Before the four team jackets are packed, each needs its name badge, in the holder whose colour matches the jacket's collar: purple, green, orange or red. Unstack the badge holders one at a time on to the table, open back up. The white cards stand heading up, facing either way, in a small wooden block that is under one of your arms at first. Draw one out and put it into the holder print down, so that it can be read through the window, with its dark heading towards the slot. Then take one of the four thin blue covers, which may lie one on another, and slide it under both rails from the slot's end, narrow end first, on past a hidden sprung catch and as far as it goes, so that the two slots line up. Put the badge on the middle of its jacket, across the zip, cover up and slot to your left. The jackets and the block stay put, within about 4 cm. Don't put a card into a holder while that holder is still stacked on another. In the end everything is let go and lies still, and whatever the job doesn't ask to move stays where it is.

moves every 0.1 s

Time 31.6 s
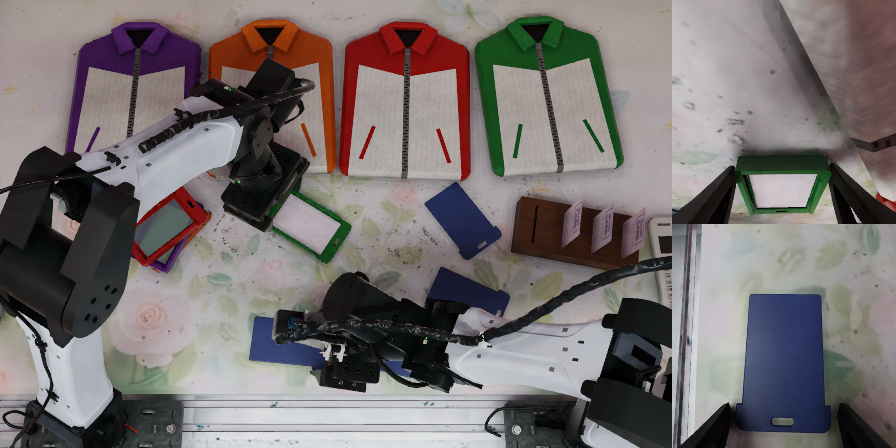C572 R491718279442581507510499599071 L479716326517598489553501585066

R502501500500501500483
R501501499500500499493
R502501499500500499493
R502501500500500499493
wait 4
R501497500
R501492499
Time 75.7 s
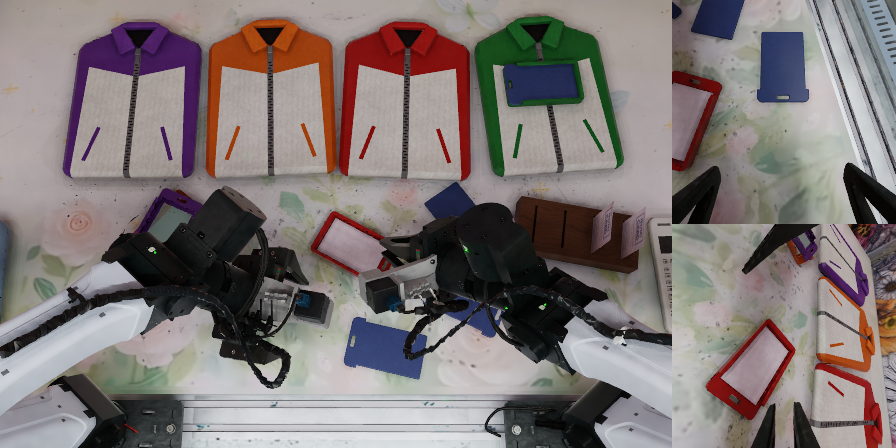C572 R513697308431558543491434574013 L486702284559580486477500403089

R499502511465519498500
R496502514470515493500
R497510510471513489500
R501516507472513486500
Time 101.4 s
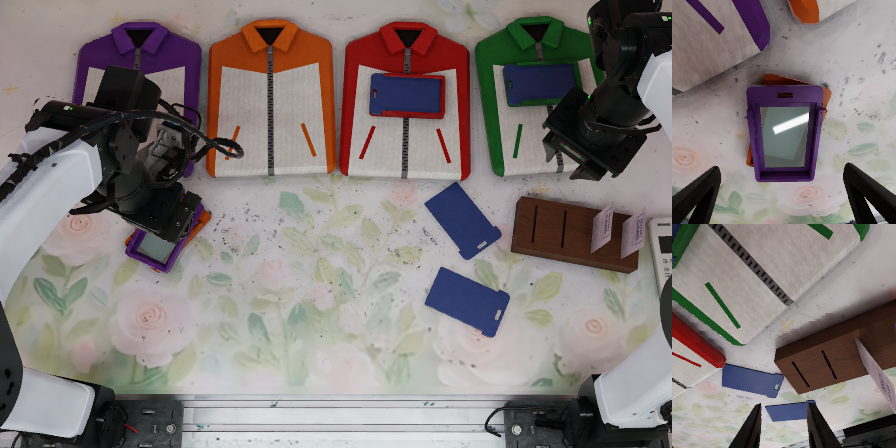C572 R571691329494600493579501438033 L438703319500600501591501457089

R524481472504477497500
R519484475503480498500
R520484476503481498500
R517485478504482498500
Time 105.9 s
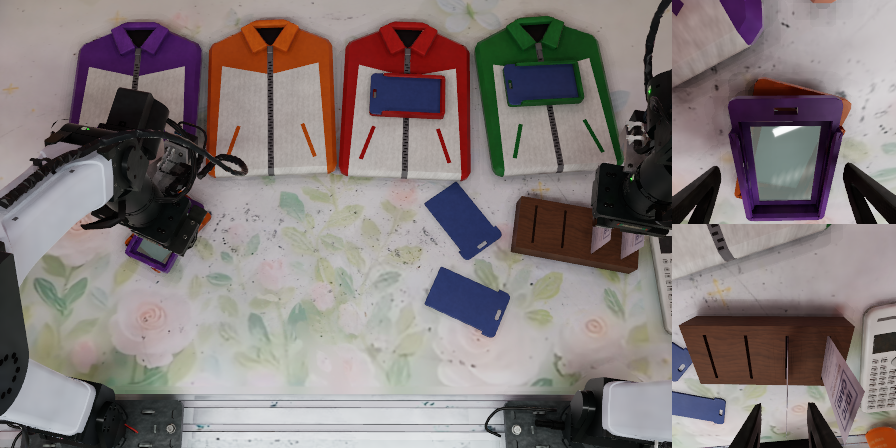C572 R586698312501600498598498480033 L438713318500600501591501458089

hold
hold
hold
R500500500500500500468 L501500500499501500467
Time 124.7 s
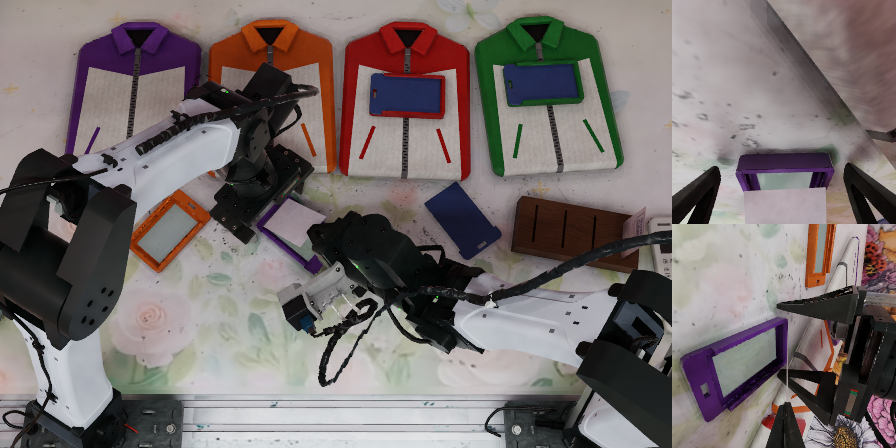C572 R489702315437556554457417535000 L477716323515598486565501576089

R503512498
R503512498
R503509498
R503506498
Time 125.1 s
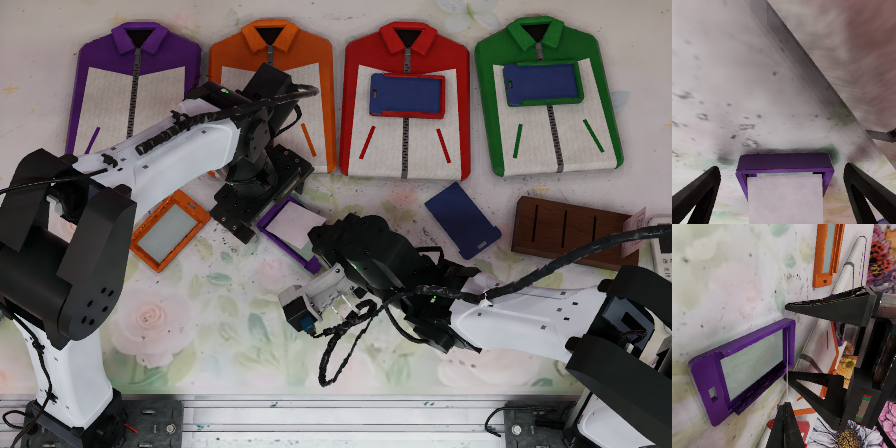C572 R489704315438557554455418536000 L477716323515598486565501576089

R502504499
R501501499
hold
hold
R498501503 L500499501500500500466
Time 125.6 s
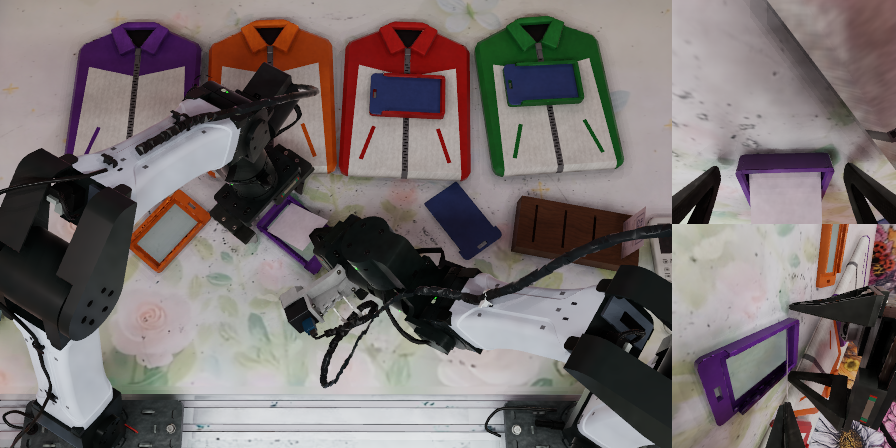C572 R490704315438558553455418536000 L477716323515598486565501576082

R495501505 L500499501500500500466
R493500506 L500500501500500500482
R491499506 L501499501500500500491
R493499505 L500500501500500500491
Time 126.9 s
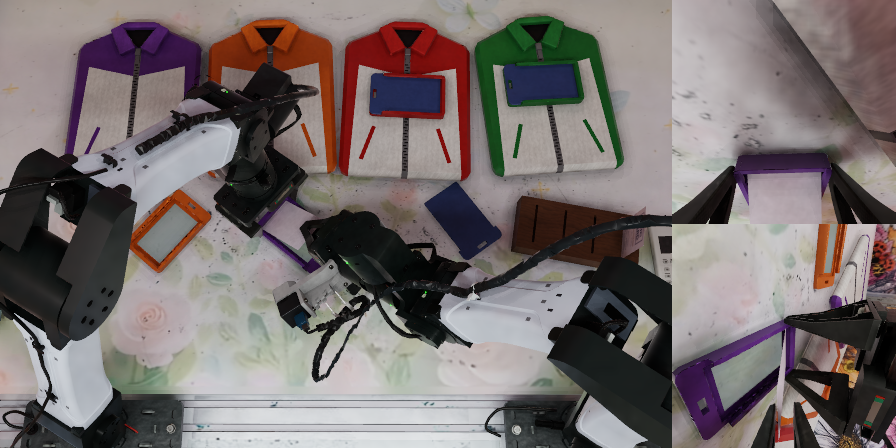C572 R487705316438558554455418536013 L477716323515598486565501576066

R504496497
R508492493
R515483487
R521473482
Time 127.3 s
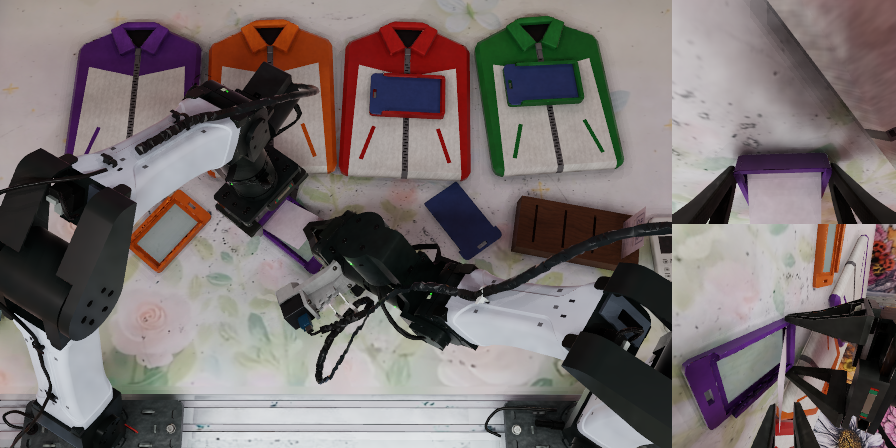C572 R489702315438557554455418536013 L477716323515598486565501576066

R528477481494505502500
R533486483487510503500
R540502482480514504500
R545513481477516504500
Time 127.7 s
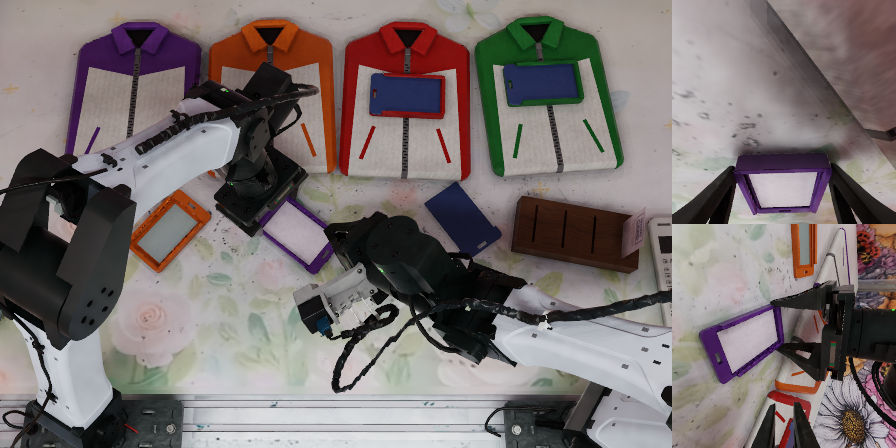C572 R496694312438557555463418543013 L477716323515598486565501576066

R547517480475517505540
R545516478475516506540
R543515477475516507540
R543515476474516507537
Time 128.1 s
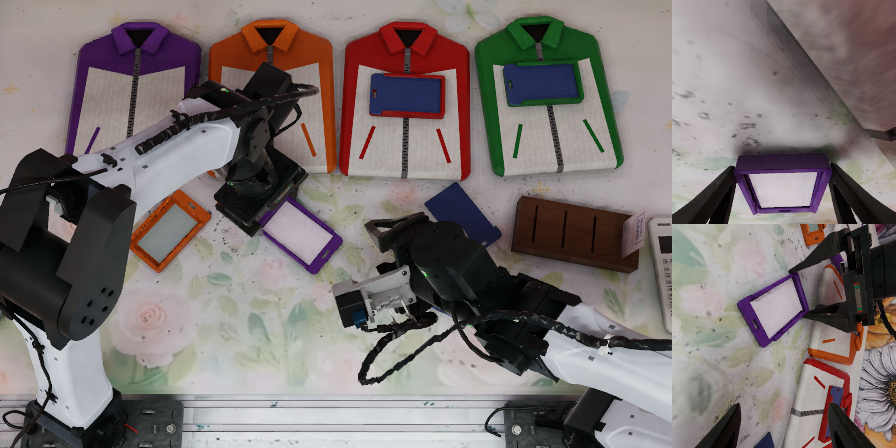C572 R512696308445565553480428567071 L477716323515598486565501576066

R542516476474516507528
R542518475473515507510
R542519473473515507500
R541520471473514507500
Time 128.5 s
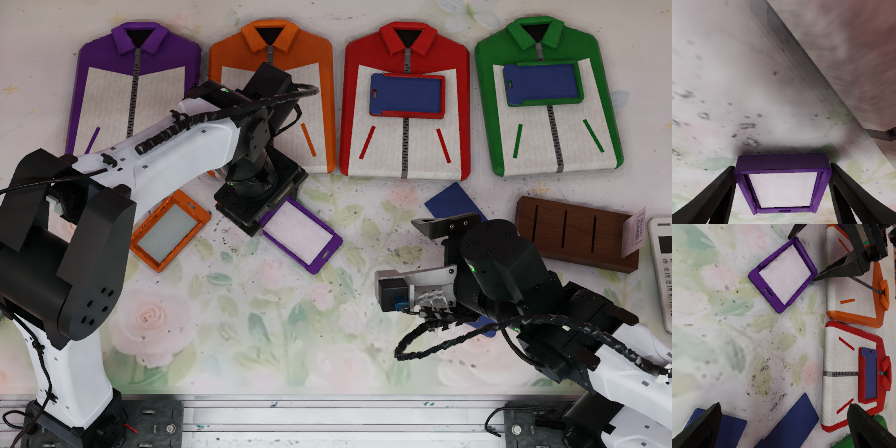C572 R525697304448570550500442582089 L477716323515598486565501576066

R540520470473514508500
R539520469472513508500
R538520468472513508500
R535520467472511508500
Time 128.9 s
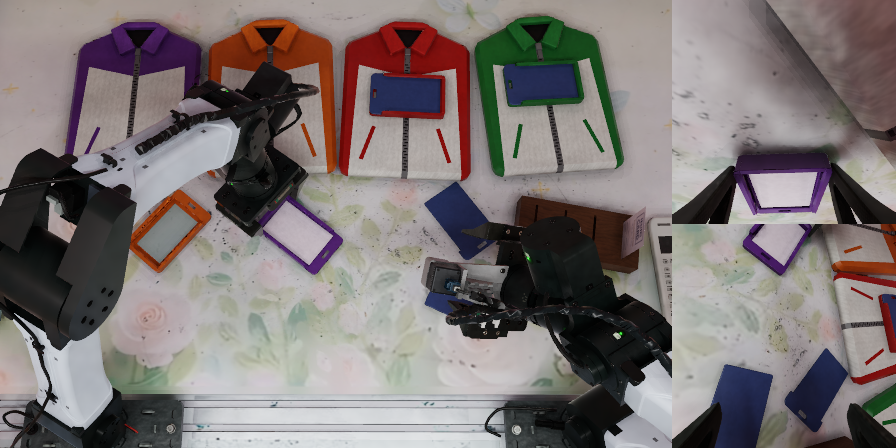C572 R539699301451574546522460589089 L477716323515598486565501576066

R522519469477506506500
R518520469478504506500
R514518471481502507500
R516516474482504507500
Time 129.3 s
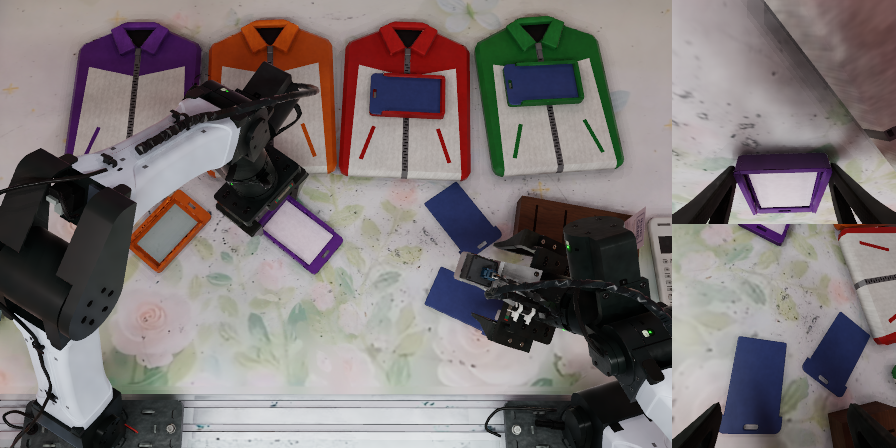C572 R547702297452579539536476590089 L477716323515598486565501576066

R510514476486501506500
R503515476487499506500
R500516479488498506500
R499517481489499506500
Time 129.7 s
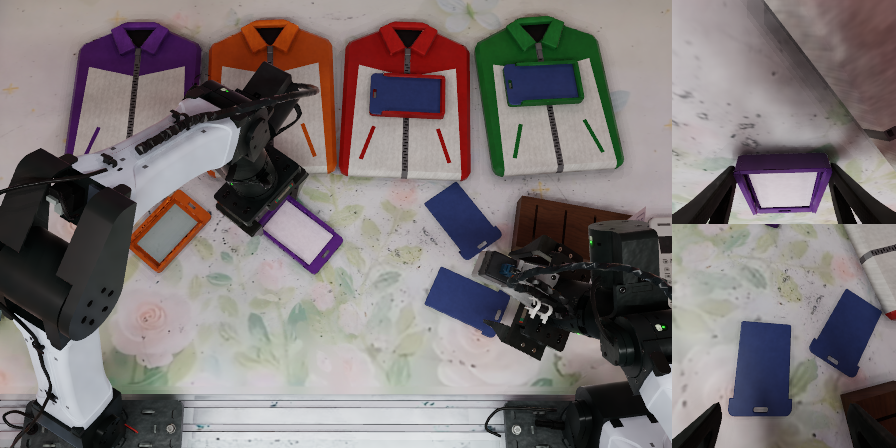C572 R551704294452580535541485590089 L477716323515598486565501576066

R499517482489500505500
R498515483490500505500
R498514484491500506500
R499514484490501506500
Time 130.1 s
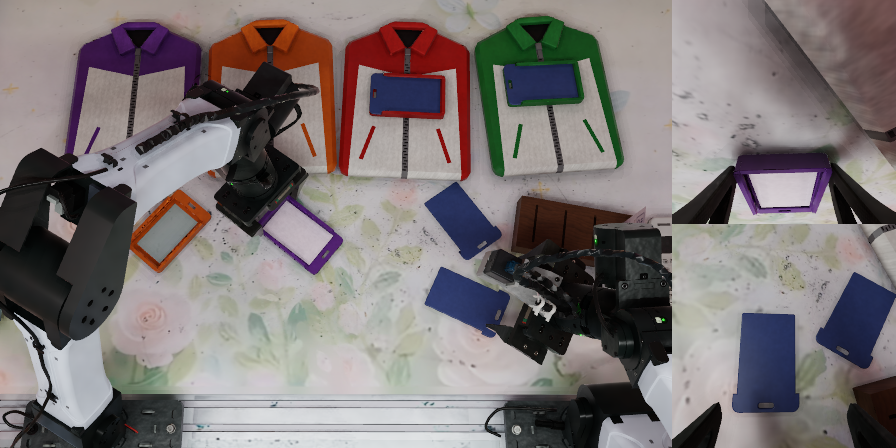C572 R553707293451581532545492589089 L477716323515598486565501576066

R497512485492499505500
R495508486494498505500
R493507486495497504500
R494506487496497504500
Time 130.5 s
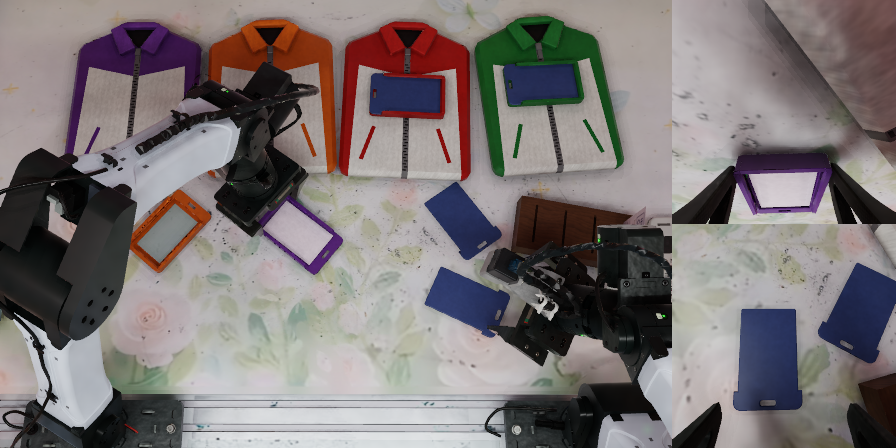C572 R553708293451581531546494589089 L477716323515598486565501576066

R494506487496497504500
R494506487496497504500
R495505489496497503500
R496502493498498502500
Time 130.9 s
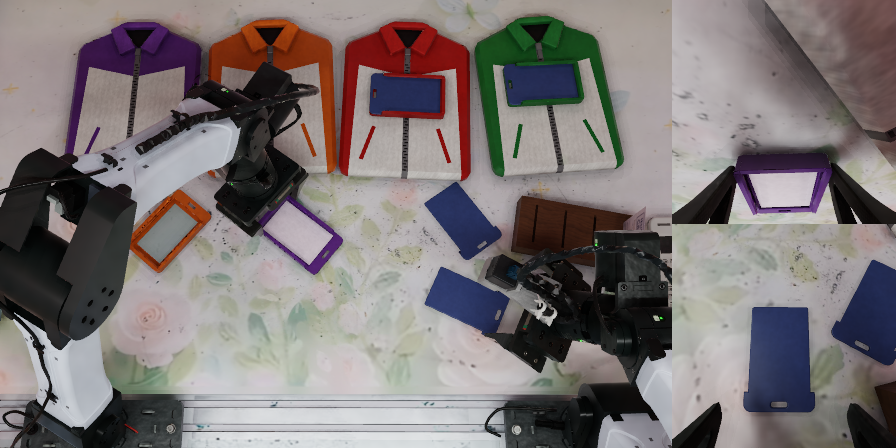C572 R552709290449581528545497589089 L477716323515598486565501576066

R497501496
R499501497
hold
hold
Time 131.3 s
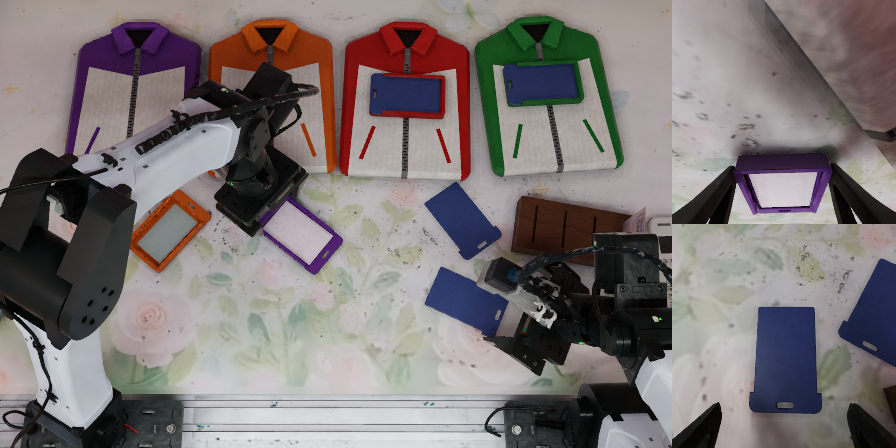C572 R551710289447581526544499590089 L477716323515598486565501576066

hold
hold
R500506500
R499511500
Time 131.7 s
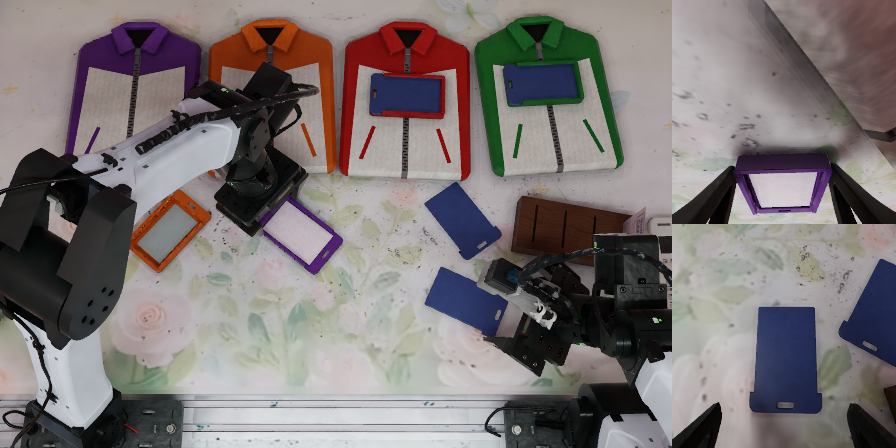C572 R551711289447581526544499590089 L477716323515598486565501576066

R499514500
R499511503
R500508505
R500507506
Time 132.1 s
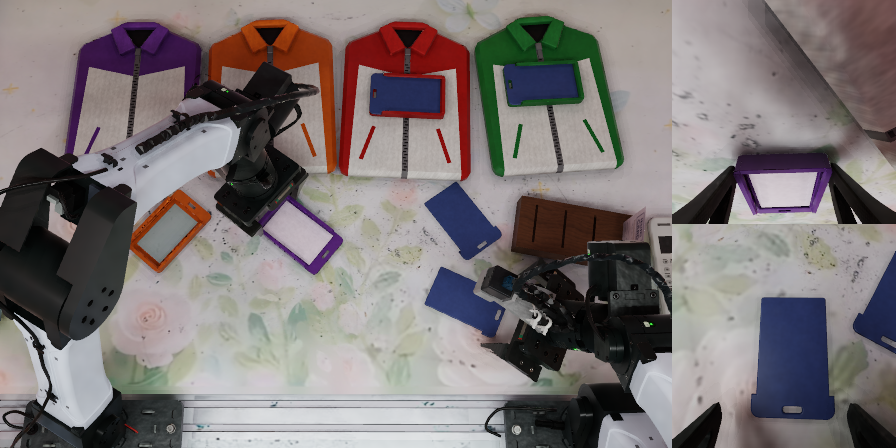C572 R551714288447581526543500590089 L477716323515598486565501576066

R500508506
R500507505
R500506506
R500505506
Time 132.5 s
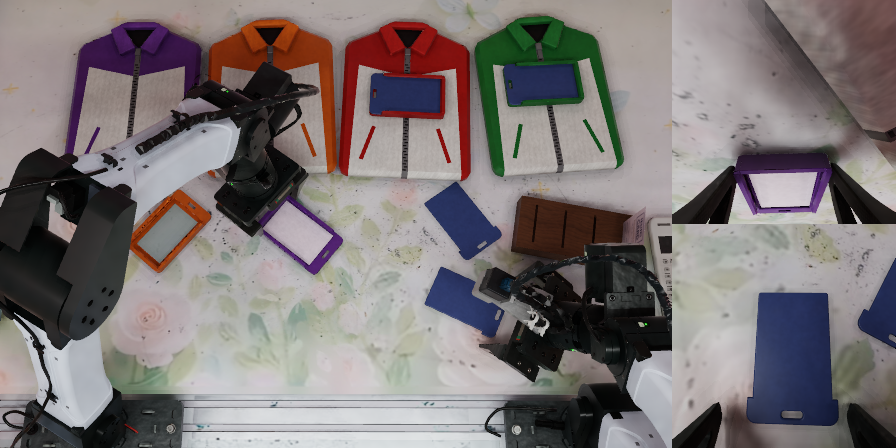C572 R551717288447581526543500590089 L477716323515598486565501576066

R500503505
R500502504
R500500504
R500500504
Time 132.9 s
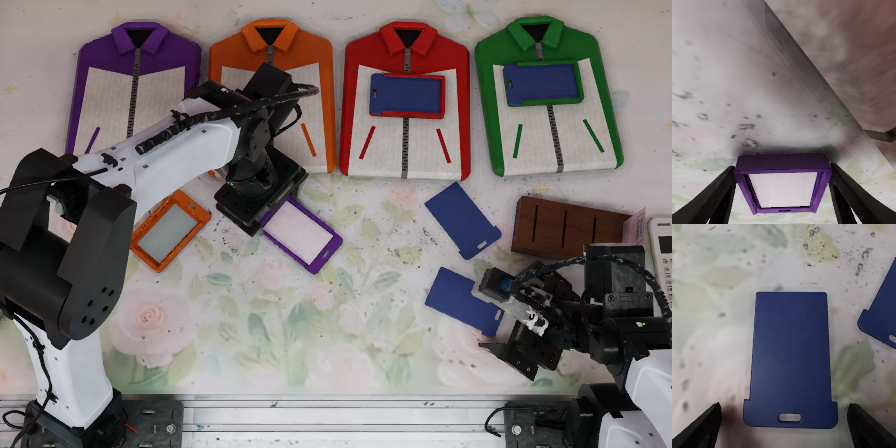C572 R551717288447581526543499590089 L477716323515598486565501576066

R500500503
R500500503
R501500503
R501501502
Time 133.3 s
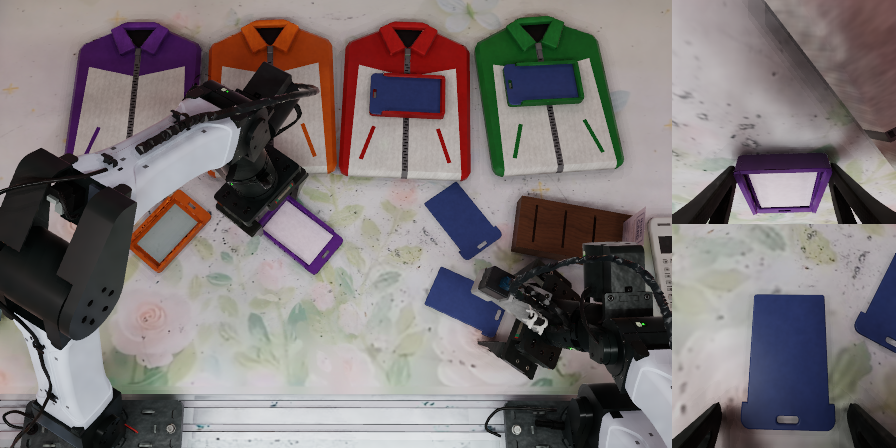C572 R551717289447580527544499590089 L477716323515598486565501576066

hold
hold
hold
hold
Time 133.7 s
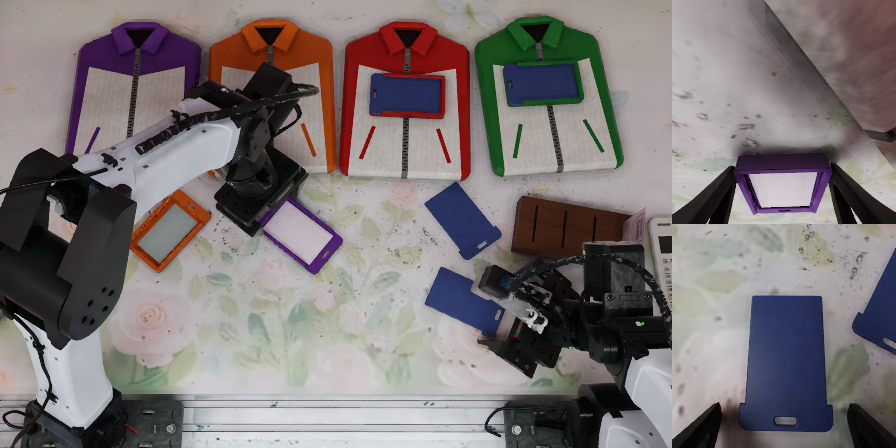C572 R551717289447580527544498590089 L477716323515598486565501576066

hold
R501502500
R501503500
R501502500
hold
R501501499499500500469
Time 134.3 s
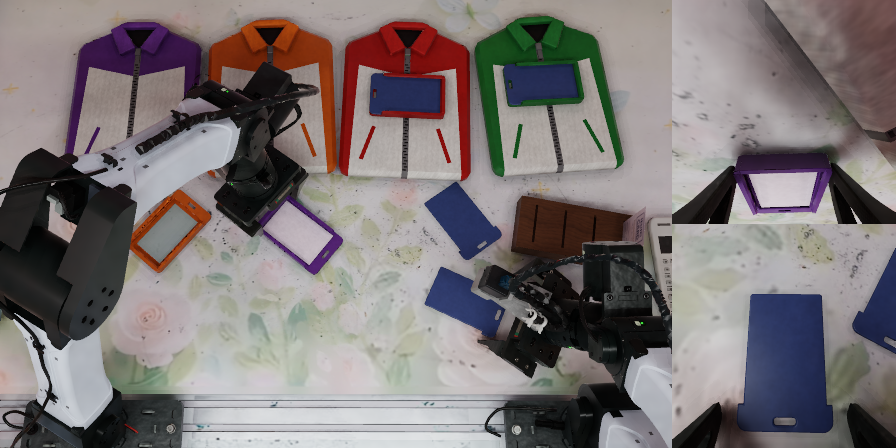C572 R551718289447580528544498590089 L477716323515598486565501576066

R501501499499500500469
R501501499499500500483
R501501498499500500492
R500501498499499500492
R500501498499499500493
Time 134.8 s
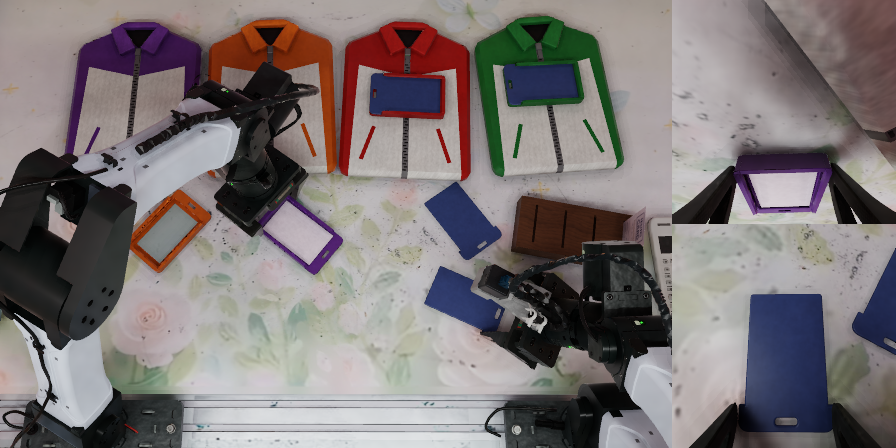C572 R551718289447580527544498590067 L477716323515598486565501576066

R500501498
R500501498
R501501498
R501501498
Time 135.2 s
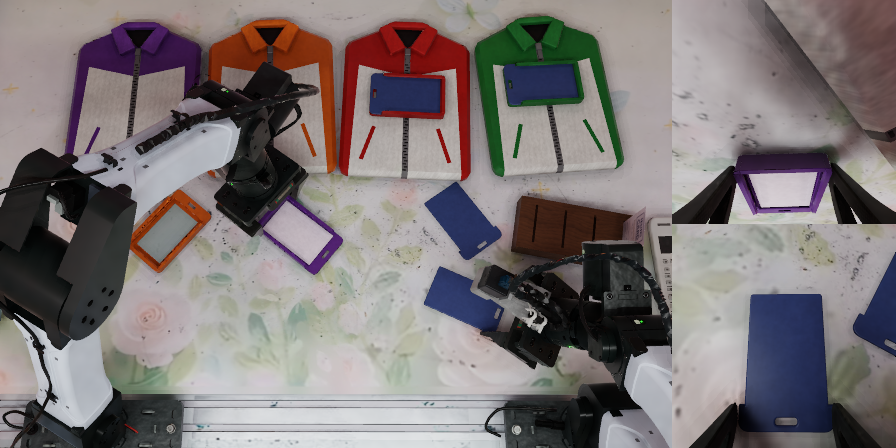C572 R551718289446580527543498590067 L477716323515598486565501576066

R501497498
R501492498
R501481499
R500472501
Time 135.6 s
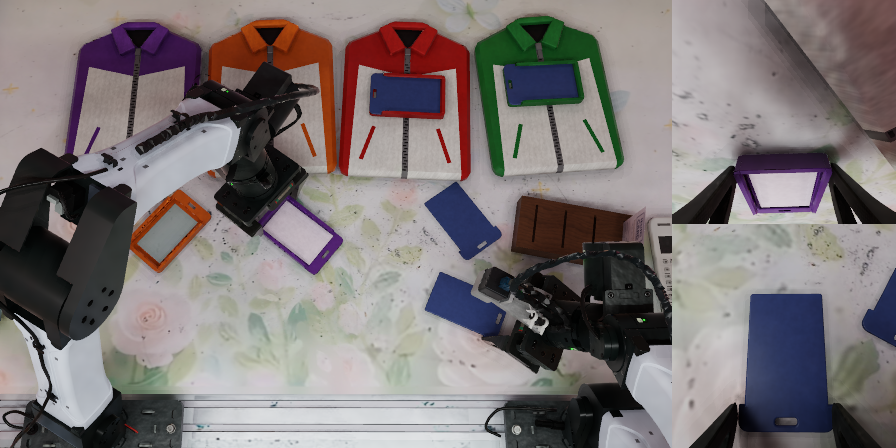C572 R551716287447581524543501590067 L477716323515598486565501576066

R487469504501504500490
R473470505502507500490
R460478504501510500490
R458482509500516501490
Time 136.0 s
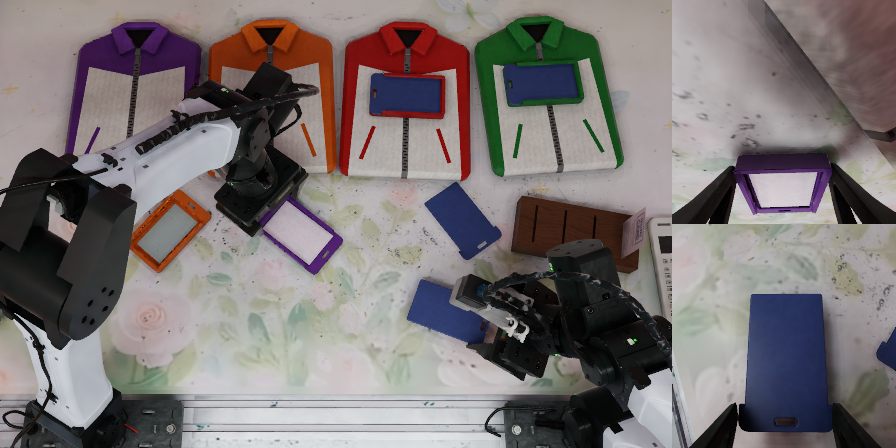C572 R543711284449584521538501592067 L477716323515598486565501576066

R457482519502522502490
R467479526505522505490
R462476530508522507490
R456475530509521509490
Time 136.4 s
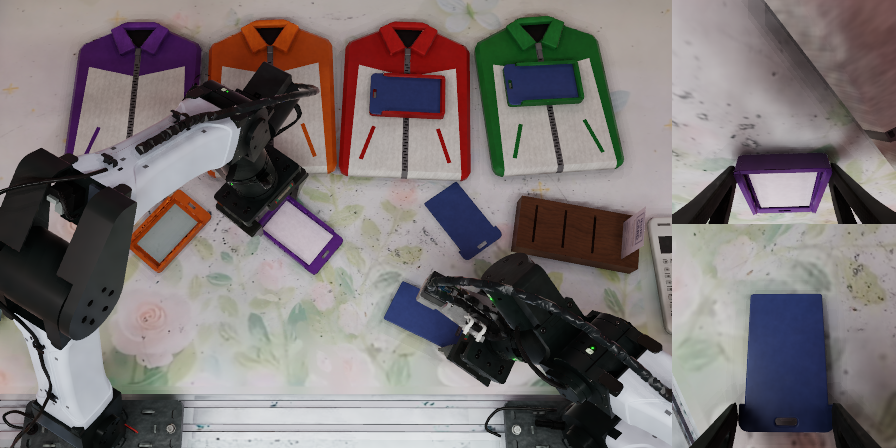C572 R535713283458588523549501587067 L477716323515598486565501576066

R444473526510518509490
R451474525509516511490
R456480525509517512490
R460485523509516513490
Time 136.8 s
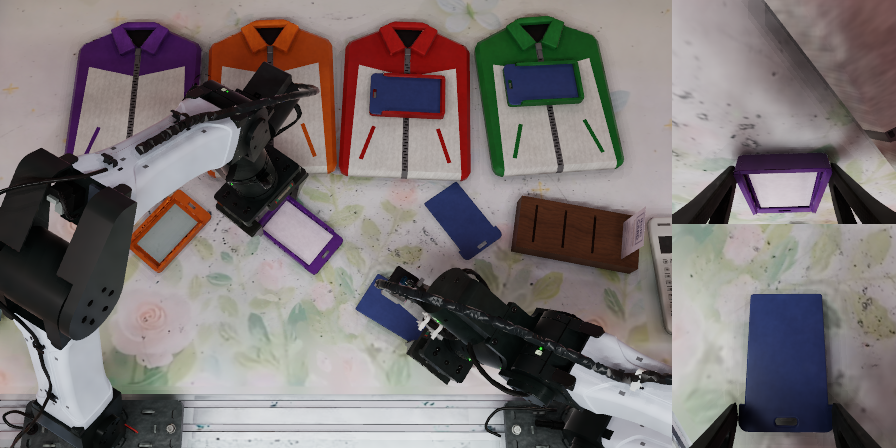C572 R527713284463589527556498583067 L477716323515598486565501576066

R461489520508514512490
R462487521508510513490
R468486523507508512490
R471485522506506511490
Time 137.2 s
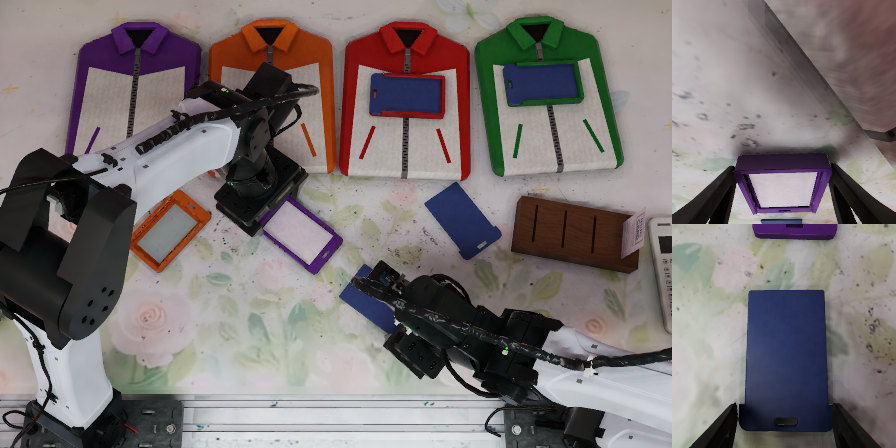C572 R520716287464588533562497578067 L477716323515598486565501576066

R474484520506504511490
R475484518505503510490
R476485517505502510490
R476485517505502509490
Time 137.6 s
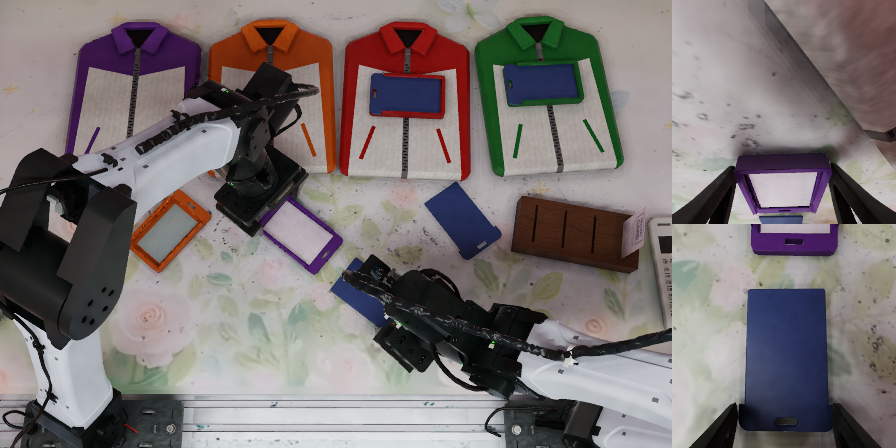C572 R518717289464587533563497577067 L477716323515598486565501576066

R477486517505502509490
R478485515505502509490
R481485513504502509490
R483484512504502508490
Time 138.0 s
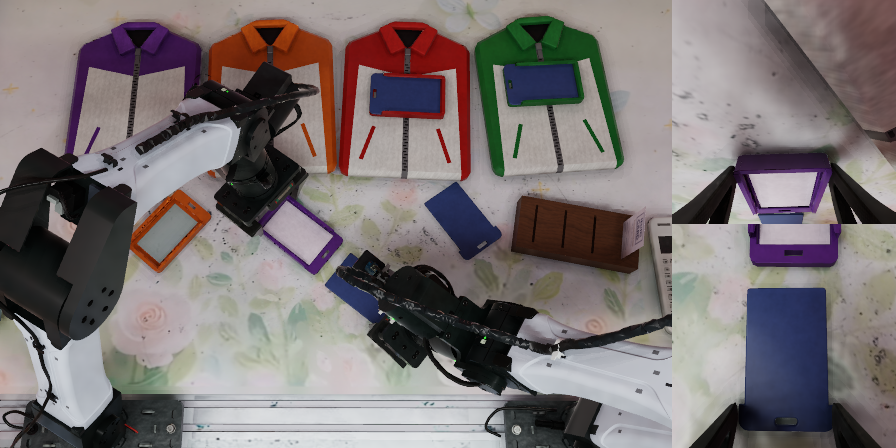C572 R516718291463586534563497577067 L477716323515598486565501576066

R484484511504502508490
R484484511504502508490
R484484511504502508490
R485484510504502508490
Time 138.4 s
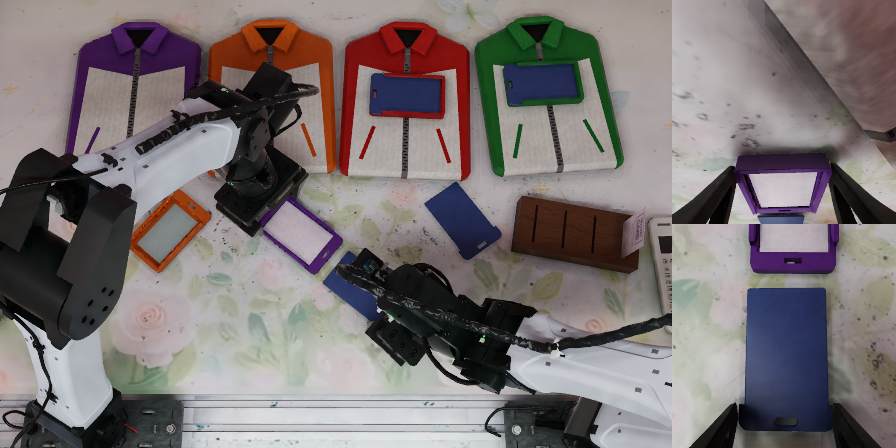C572 R515716292462585535564497577067 L477716323515598486565501576066

R487486509504501507490
R492491506503501505490
R496495503502501503490
R498497502
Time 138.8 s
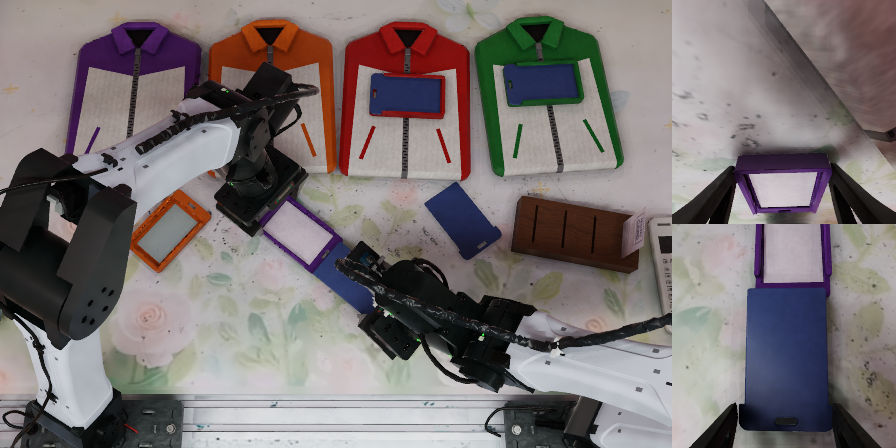C572 R512714294458583537565498576067 L477716323515598486565501576066

R500498501
hold
hold
hold
hold
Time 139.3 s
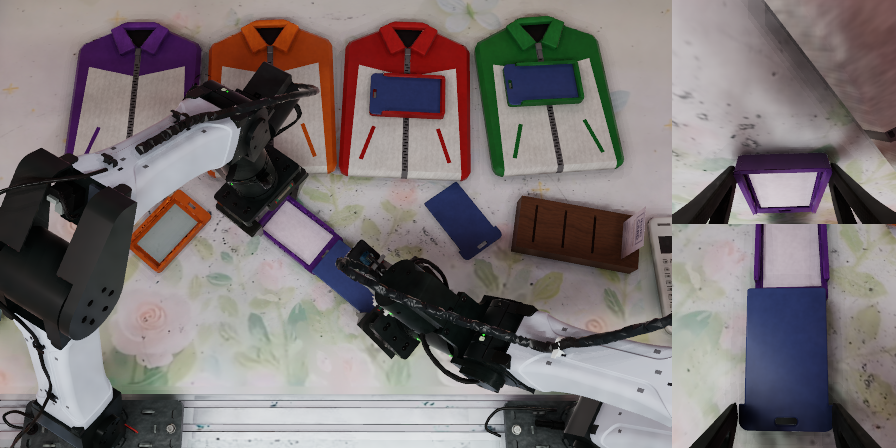C572 R512714294457582538565498576067 L477716323515598486565501576066

hold
R501501499
R501501499
R501503501496500496490
R500505504494500493490
R499506506491500490490
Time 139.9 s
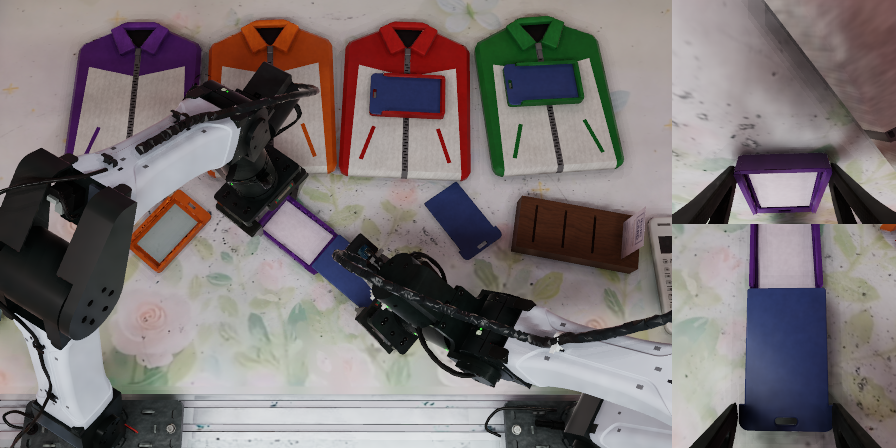C572 R511713295459583538566498575067 L477716323515598486565501576066

R500509502491499490490
R502513497492497491490
R502515495493497493490
R502514495495497495490
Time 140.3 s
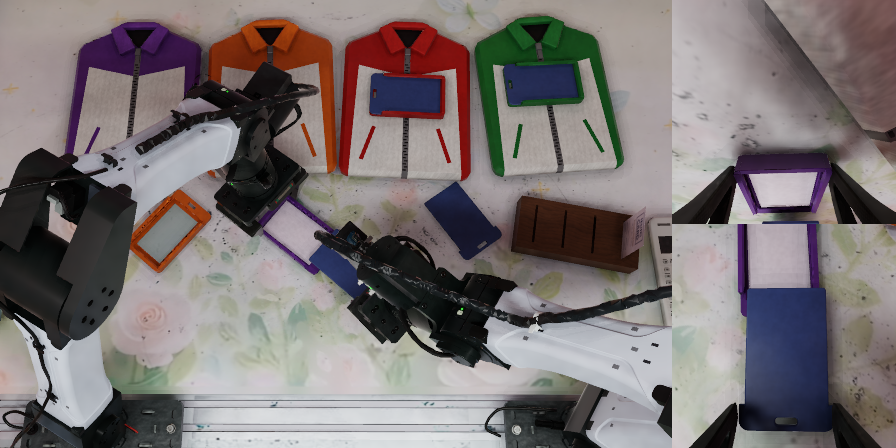C572 R510714298464587535567498574067 L477716323515598486565501576066

R501510495496497496490
R501507495497497497490
R501506495497497498490
R501506495497497498490
R501506495497498498490
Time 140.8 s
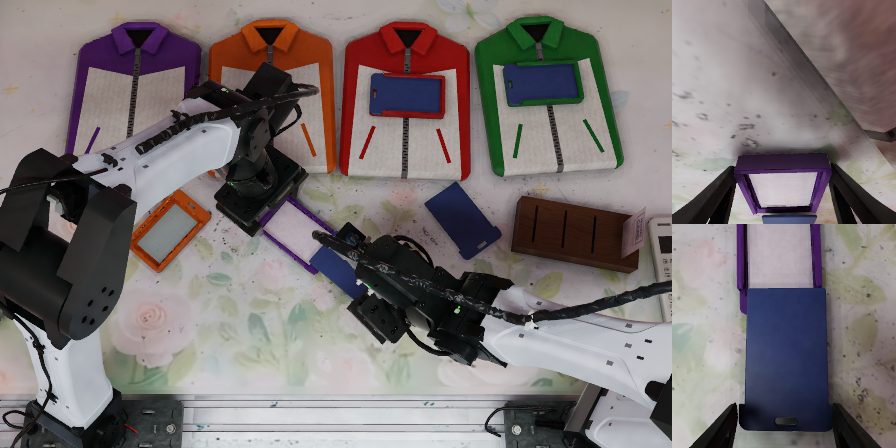C572 R510715297465587534566498575067 L477716323515598486565501576066

R501506496497498498490
R501504497498499498490
R500502499
R501501499
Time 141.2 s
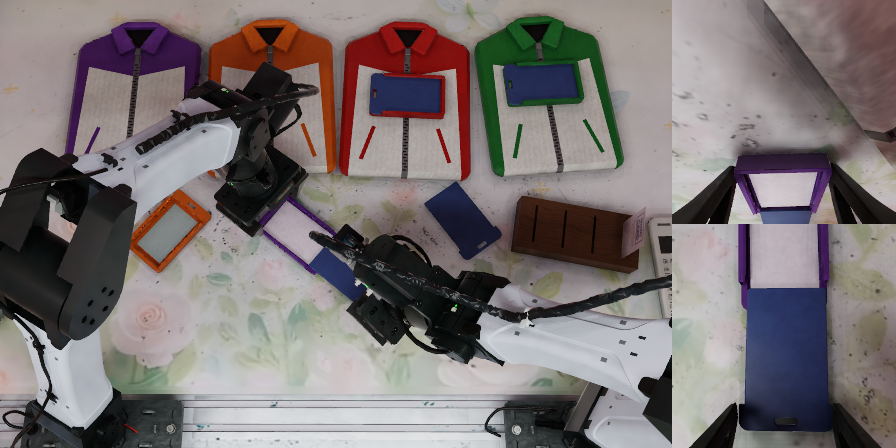C572 R510715297465588532565498576067 L477716323515598486565501576066

R501501499
R501501499
R501501499
R501501499
R501501499
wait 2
R501501499
R499501500499500499508
R496501500
R494501502
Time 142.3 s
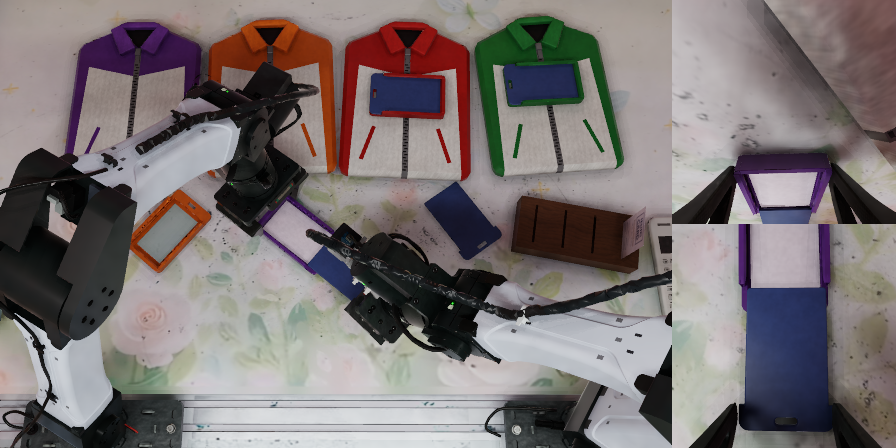C572 R510716297466589531565498576067 L477716323515598486565501576066

R494501503
R496500503
R497500502
hold
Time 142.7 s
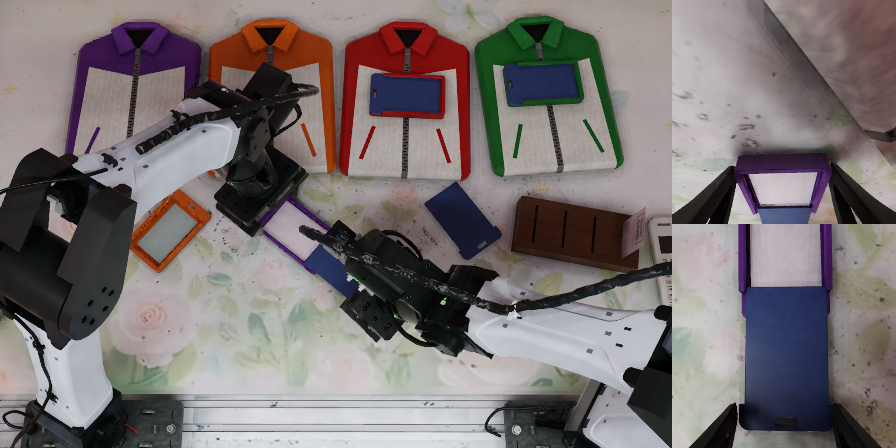C572 R509716298467589531565498576067 L477716323515598486565501576066

hold
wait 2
R496499503
R494499506500499501500
R489499509501499502500
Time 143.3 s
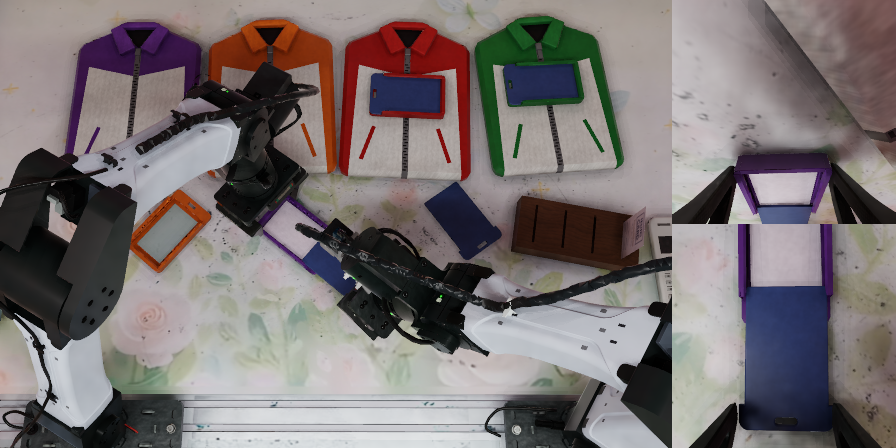C572 R508716299467589531565498576067 L477716323515598486565501576066

R485498511503498504500
R480497515504498505500
R477496518504498506500
R474495521504498506500
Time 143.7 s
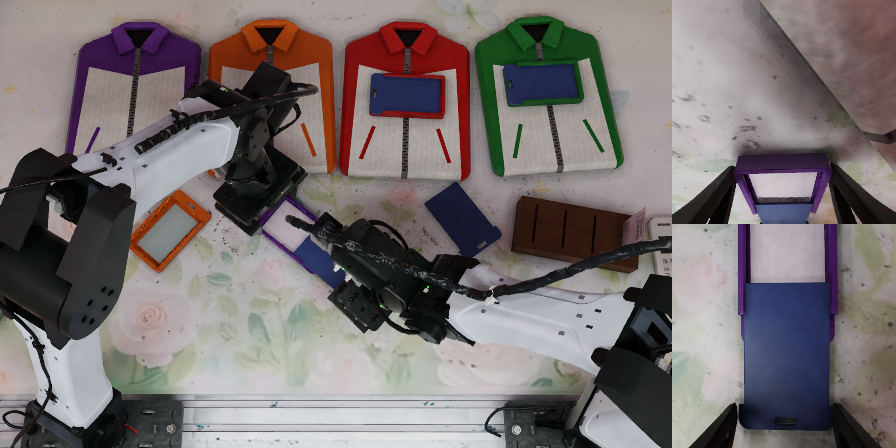C572 R504717301466589530565499576067 L476716324514598487565501576066

R472493522505497506500
R472493522506498507500 L504501497
R471492523507498508500 L506501495
R469492523508499509500 L507502494
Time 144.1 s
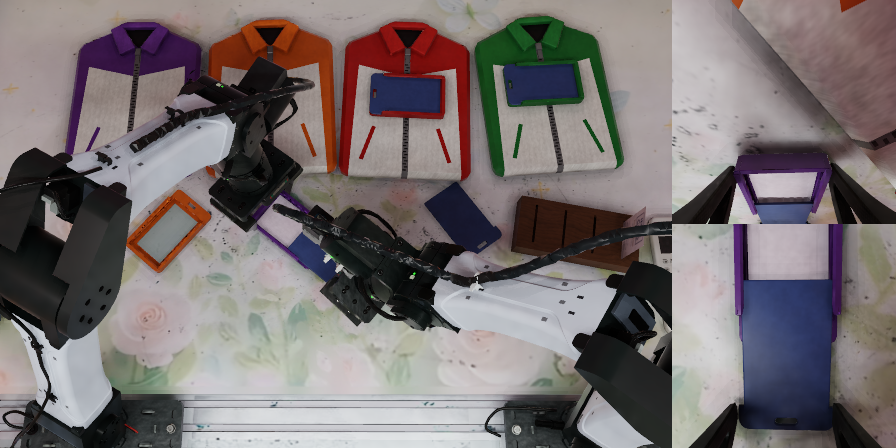C572 R503718303468591528564499577067 L475715325512599489565501576066

R468492524508499509500 L508503493497500497490
R467491524509499510500 L510503492497500497490
R469491523509499511500 L511503491496500496490
R469491523510499511500 L512503490496500496490
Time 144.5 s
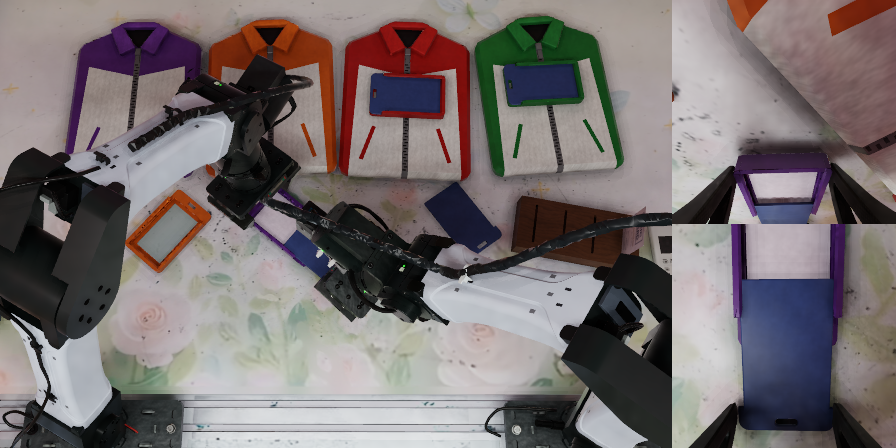C572 R501718304470592527564499577067 L474715326510599490565501576066

R467491524510499512500 L513504489496500495490
R465491526510500512500 L513504489496500495490
R466491525510500512500 L513504489495500495490
R467490524510500513500 L514504488495500495490
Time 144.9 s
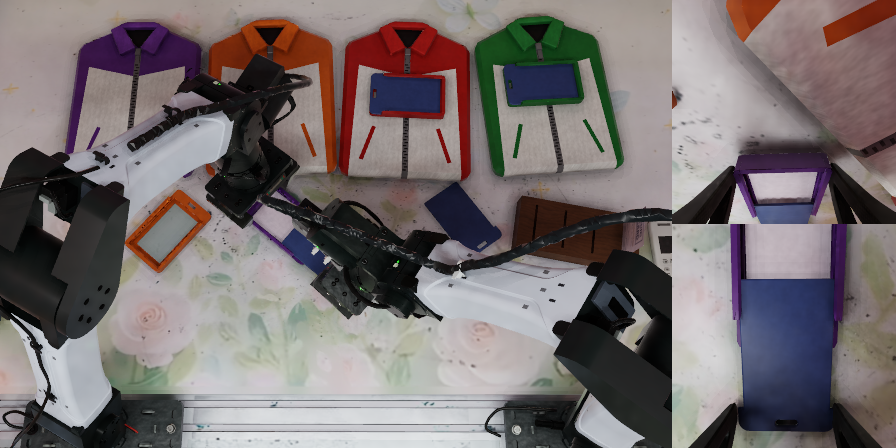C572 R500718305471592527564498577067 L473715327509599491565501576066

R468491523510500513500 L515504487495500494490
R469491522510500513500 L515504487495500494490
R469491522510500513500 L515504487495500494490
R469491522510500513500 L515504487495500494490
R469490522510500513500 L515504487495500494490
R469490522510500513500 L515504487494500494490
R469491522510500513500 L515504486494500494490
R470491522510500513500 L515504486494500494490
R470491522510500513500 L515504487495500494490
R470491522509500513500 L515504487494500494490
R469491522509500513500 L515504486494500494490
R500500500500500500500 L515504486494500494490
L515504486494500494490
L516504486494500494490
L515504486494500494490
R499500501500500501519 L508504493496499495490
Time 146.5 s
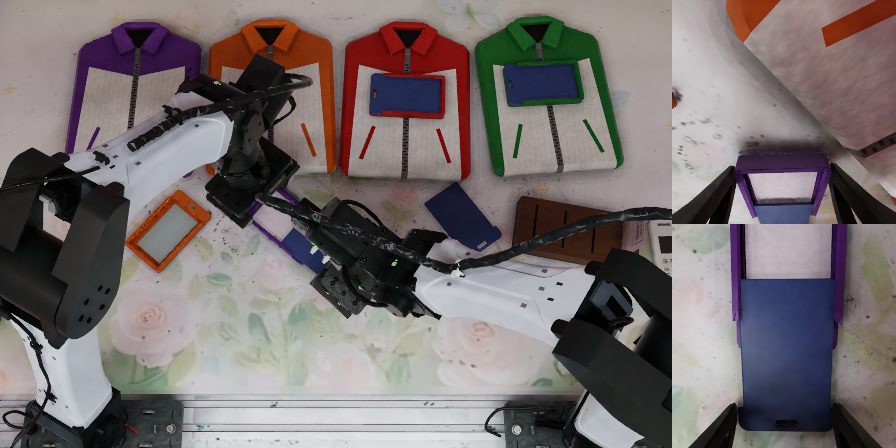C572 R500718305471592526564498577070 L474715326510599491566501576066

R498500501501500501519 L500504500497499497490
R499494501501500501511 L497503502
R499488501 L490500507
R501483500504500504500 L490499507
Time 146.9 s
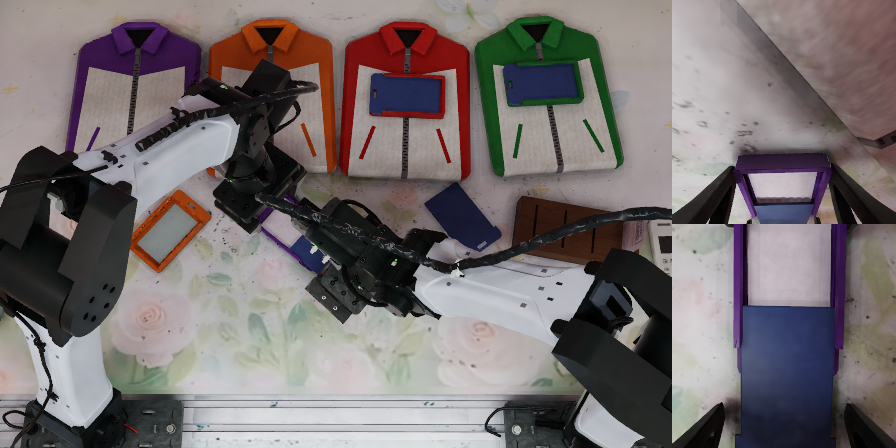C572 R500718305471592526564498577085 L476716324514598487566501575066

R501479498506500507500 L490499507
R502477498508500510500 L490500507
R502481500507500509500 L490500507
R501485500509500511500 L490499507
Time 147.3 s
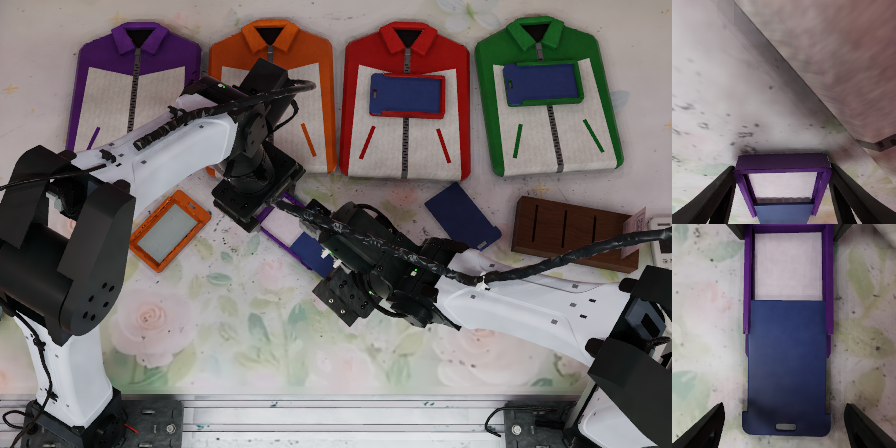C572 R501714304467590529564499577085 L476716325515598487565501576066

R501487500511500513500 L492499506
R501487499511500513500 L494499504
R496488502510500511500 L497499503
R491490506508500509500 L498499501
